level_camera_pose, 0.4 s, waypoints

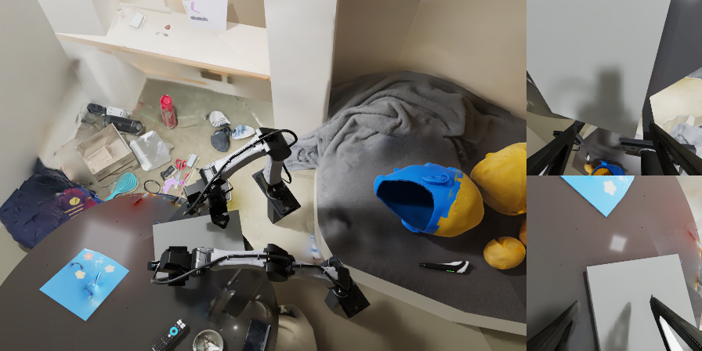R -333 1766 513, -55 81 23, -1 -28 96, 91. L -156 1761 704, 12 96 -26, -19 28 94, 92. Camera 1821, 0 90 44, 100 0 0
R417942378445581523499472596091 L461940426512596474481528594092

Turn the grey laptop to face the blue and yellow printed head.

R429930386454586521458458580091 L440930418513592463445537575092
